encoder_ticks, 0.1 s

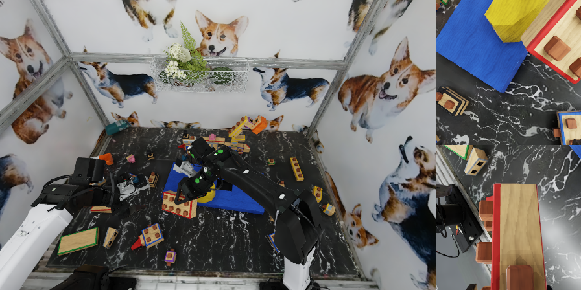R joints 41 109 99 -61 -41 10, 237 61 187, -27 63 -73, 54 -53 -66, 44. L joints -4 62 54 -53 27 58, 249 208 186, 41 -49 -77, -89 -42 -20, 85. Camera -49 -51 803, 65 0 -76, 2 -100 2
2520,3289,3170,1351,1586,2163,44,2005,2749,2666,1442,2357,2708,85

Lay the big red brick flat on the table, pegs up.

2506,3242,3155,1303,1551,2250,0,1921,2710,2620,1518,2484,2918,85
